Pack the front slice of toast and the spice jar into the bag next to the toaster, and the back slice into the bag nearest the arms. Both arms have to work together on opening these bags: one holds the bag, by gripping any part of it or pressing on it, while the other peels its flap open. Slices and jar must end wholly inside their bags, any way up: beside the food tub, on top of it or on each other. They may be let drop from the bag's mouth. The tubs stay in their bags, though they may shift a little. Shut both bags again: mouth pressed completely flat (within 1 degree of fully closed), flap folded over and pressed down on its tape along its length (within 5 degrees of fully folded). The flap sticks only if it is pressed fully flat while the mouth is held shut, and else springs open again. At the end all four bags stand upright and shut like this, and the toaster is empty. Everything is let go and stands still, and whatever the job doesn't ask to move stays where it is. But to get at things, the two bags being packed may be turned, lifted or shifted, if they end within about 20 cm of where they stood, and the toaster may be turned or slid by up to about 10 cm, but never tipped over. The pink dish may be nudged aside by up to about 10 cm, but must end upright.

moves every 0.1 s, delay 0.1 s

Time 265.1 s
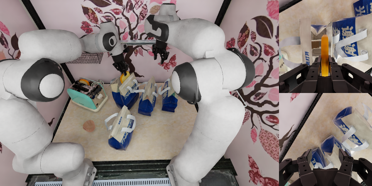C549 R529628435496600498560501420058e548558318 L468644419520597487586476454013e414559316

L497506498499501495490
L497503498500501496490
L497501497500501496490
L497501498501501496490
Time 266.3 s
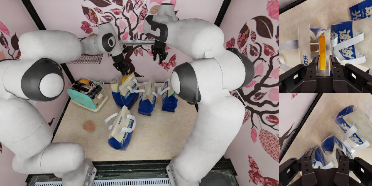C549 R524628435495600498563502423037e548558317 L470642421528596491584471455031e413558314

R450507479505491503487 L485476482515496491540
R452506477505491503500 L481481478515496491540
R455505476506492503500 L474490474515496492536
R456505476506492503500 L468497471515495492527
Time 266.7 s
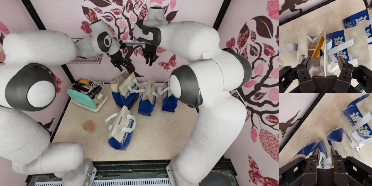C549 R510630431493600500570505429024e546558316 L470635419536593503584470455063e413555304

R457505476506492503500 L465502469516495492518
R457505475506492503500 L463506467516495492509
R457505476506492503500 L462508466516494493500
R457505476506492503500 L461508466516494493500
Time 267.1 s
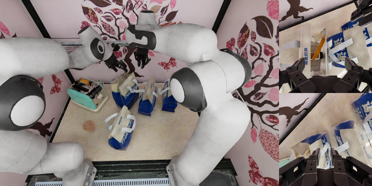C549 R494632426490599503577510437024e545557313 L464635414544588519583468454085e414552289

R457505476506492504500 L464511468517494493500
R456505476506492504500 L467514470517494493500
R459505477506493504500 L471516473516495494500
R470503481505495503500 L476514477512496496500
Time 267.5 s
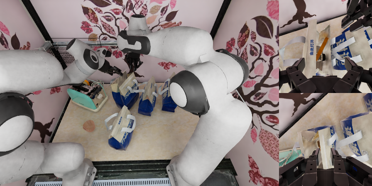C549 R481634421487599506582514444024e543557311 L457638408550580534583468454085e414551278

R475502483504496503500 L481509482508497498500
R479501485504496503500 L485504487506498499500
R481501487504497503500 L488501491505499500500
R482501487504497503500 L489501493504499500500
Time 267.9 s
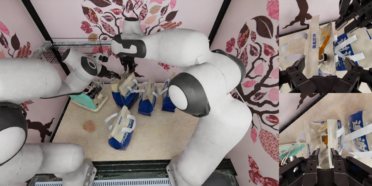C549 R473635418485599507584516448024e542557310 L455640405550577538583468454085e413551273

R484501488503497503500 L489501493503499500500
R487501489503497502500 L489502493503499500500
R488501490503498502500 L489502493503499500500
R489501490503498502500 L489502493503499500500
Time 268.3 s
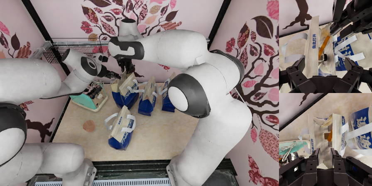C549 R470636416485599508585517450024e542557310 L455640405550577538583469454085e413551273

R489501491503498502500 L489502493503499500500
R489502491503498502500 L489502493503499500500
R492501492502499502500 L490502493
R494501493502499502500 L493501494
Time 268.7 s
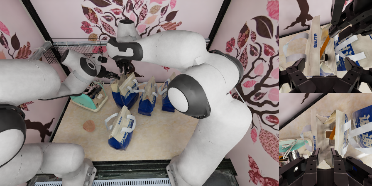C549 R467636415484598508586518452024e541557310 L453640405550577540583469454085e413551272

R496501495502499502500 L497499496
R497501495 L499499499
R497501495
R497501495 L501500502
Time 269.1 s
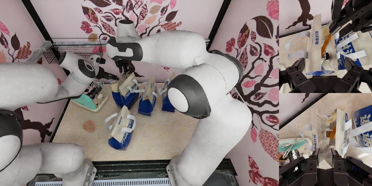C549 R467636415484598508586518452024e541557310 L452640403550576541584470454085e413552270

R497501495 L501500503
R497501495 L502501503
R498500494 L502500503
R499499494 L502500503
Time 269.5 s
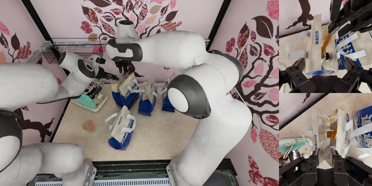C549 R466637415483598509586519453024e541557309 L452640403550576541584470454085e412552269

R500497495 L502501503
R501497496 L501500503
R501497497 L501501503
R501497497 L501501503
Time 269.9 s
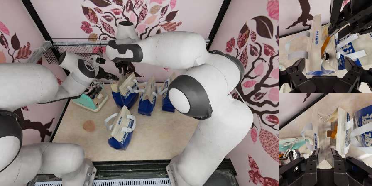C549 R466637414483598509586520453024e542556309 L452640403550576541584470454085e412552269

R500498497 L502500503
R500498498 L502500503
R500498498 L502500503
R500498498 L502500503
R500498498 L501500503
R500498498 L501500503
R500498497 L501500503
R500498498 L501500503
R500498498 L501500503
L501500503
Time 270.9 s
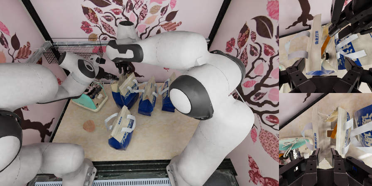C549 R466636414482598510586520453024e542556308 L452640403550576541584470454085e412552269

L501500503
L501500503
L501500503
L501501503
L501501503
L501501502
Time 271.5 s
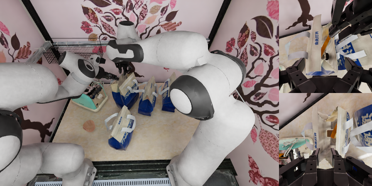C549 R466636414482598510586520453024e542556308 L452640403550576541584470454085e412552270

hold
hold
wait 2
R498502500 L500511500
R496504500 L500520499
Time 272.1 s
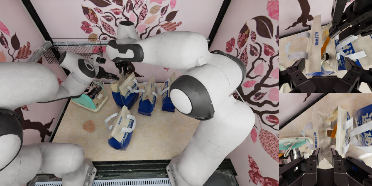C549 R466636413482598510586520453024e542556308 L452640404550576541583470454085e412552270

R494506500 L501528499500499500500
R492507501 L502532497
R491508502 L503531495
R490509503 L504528494
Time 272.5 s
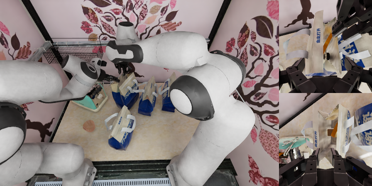C549 R465637412482598509586521454024e542556308 L453648404550576541584469455085e412551275

R490510504500502500500 L508520492
R489511505 L512514490
R489512505 L514510488
R489512506 L514509487
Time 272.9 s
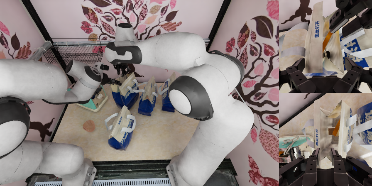C549 R463639412481598509586521454024e541556308 L456653403550576541584468455085e413551278

R491510506 L508515490503500504500
R493507506500503499500 L502521492504500506500
R494505506500503499500 L497527493504500509500
R495504506 L494528494504501509500
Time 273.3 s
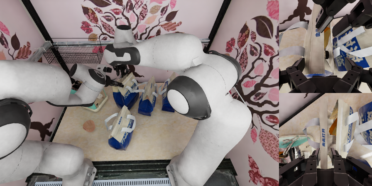C549 R462640412481598509586521454024e540557309 L458656401547577544585473455085e413551280

R495503506 L493526494504501509500
R496503506 L495518495503501506500
R496503506 L495514496503501506500
R496503506 L495511496503500505500
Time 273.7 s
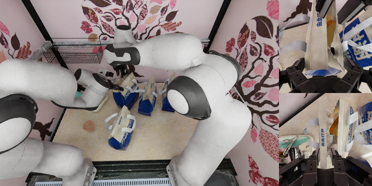C549 R462640412481598509586521454024e540557309 L457662401542579545587480454085e414551283

R496503506 L495510496503500505500
R496503506 L495511496503500505500
R496503506 L495512496502501506500
R496502506 L494512496502501506500
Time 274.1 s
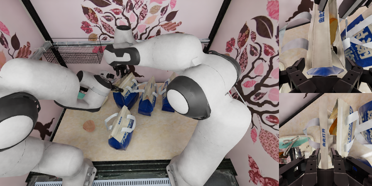C549 R461641412481598509586521453024e540557309 L456664401540579547587484454085e415551285

R497501506 L494511497502501505500
R499500504 L495508497502500504500
R500499503 L496506497
R501498502 L497503498
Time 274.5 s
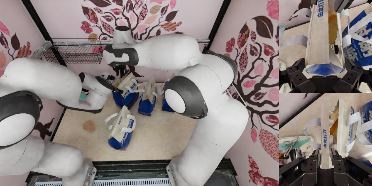C549 R460642413482598509585521452024e539557310 L456667400537579548588487453085e415551286

R501498502 L497502498
R501498502 L497502498
R501498502 L497502498
R501499502 L497502498
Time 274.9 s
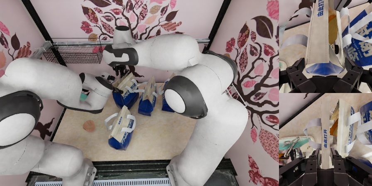C549 R460641413481598510585521452024e539558310 L456667400537579548588487453085e415551286

R502499501 L497502498
R502500501 L497502498
R502500500 L498502498
R502500500 L498502498
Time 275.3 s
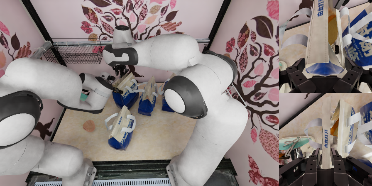C549 R460641413481598510585521452024e539558310 L455667400536579549588488453085e415551286

R502500500 L498502498
R502500500 L498502499
R502500500 L498502499
R502500500 L499502499
R502500500 L499502499
R502500500 L499501499
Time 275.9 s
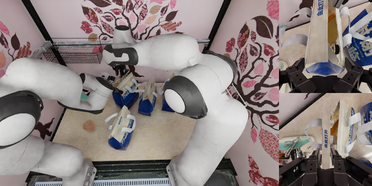C549 R460641413482598510585521452024e539558310 L455667400536579549588489453085e415551287

L499501499
L499501499
L499501499
L499501499
L499501498499500500460
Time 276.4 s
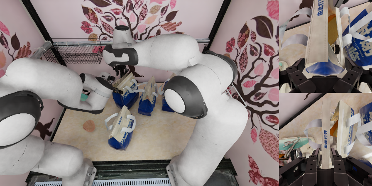C549 R460641413482598510585521452024e539558310 L455667400536579549588489453085e415551287

L499501498499500500460
L499501498499500500460
L499501498499500500460
L499502497499501500460
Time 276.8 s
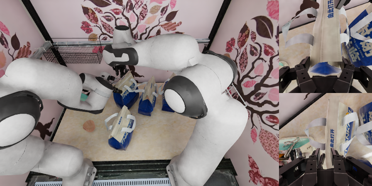C549 R460641413482598510585520452024e539558310 L455666400536579549588489453058e415551286

L499502497499501500460
R502511502 L499502497499501500460
R503521504 L499502497499501500460
R505529505 L499502497
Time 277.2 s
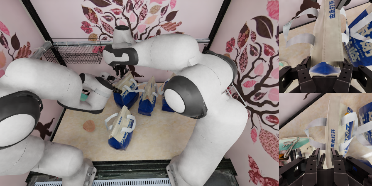C549 R461642414483598509585520452024e538558311 L455666400536579549588489453058e415551286

R505532506 L499502497
R504531506 L499502497
R503529504502498502500 L499502497
R499525504502498503500 L499502497
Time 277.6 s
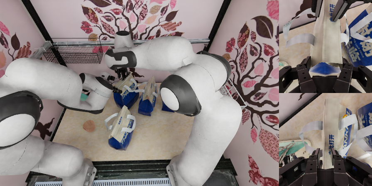C549 R463651416485598509585517450024e537559313 L455666400536579549588490453058e415551286

R496522504502498503500 L499502497
R496516503502497503500 L499502497
R496515503502497503500 L500502496
R496514503502498504500 L500502496
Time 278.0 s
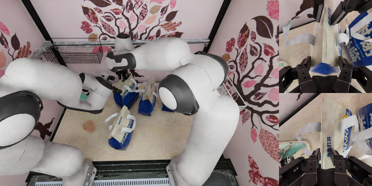C549 R463653416486599509585517450024e536560314 L455666400536579549588490453058e415551286

R495512503502498504500 L500502496
R496497499502498504500 L500502496
R497485496502498504500 L500502496
R498475494502498504500 L500502496
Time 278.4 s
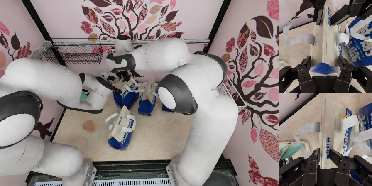C549 R463655416486599509585517450024e536560314 L455666400536579549588490453058e415551286

R499476493502498504500 L500502496
R500475491501498503500 L500502496
R501478489500498502500 L500502496
R502481489 L500502496
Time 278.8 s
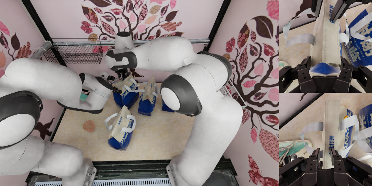C549 R462649415483598510585519451024e537559313 L455666400536579549588490453058e415551286

R503483490 L500502496
R503485491 L500502497
R504486491 L500502497
R504487491 L500502497
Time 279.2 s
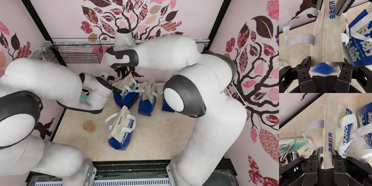C549 R462644414483598510585520451024e539558311 L455666400536579549588490453058e415551286

R503487491 L500502497
R503488492 L500502497
R503491493 L500502497
R503493494 L500502497
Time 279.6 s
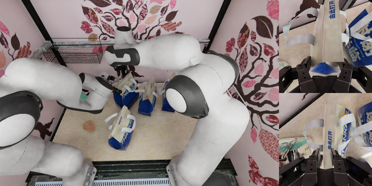C549 R463642413483598510585520452024e540557310 L455666400536579549588490453058e415551286

R503496494 L500502497
R502496494 L500502497
R502497494 L500502497
R502497495 L500502497
R502497495 L500502497
R503497495 L500502497
R497498499500501501500 L500502497
R492500502500503501500 L500502497
R491507505 L500502497
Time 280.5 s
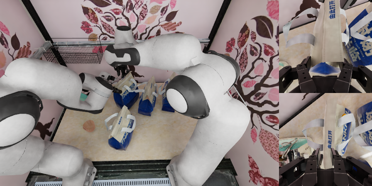C549 R462642413483598510585520451024e540557310 L455666400536579549588490453058e415551286

R492515507 L500502497
R496522508 L500502497
R498526509 L500502497
R500526508 L500502497
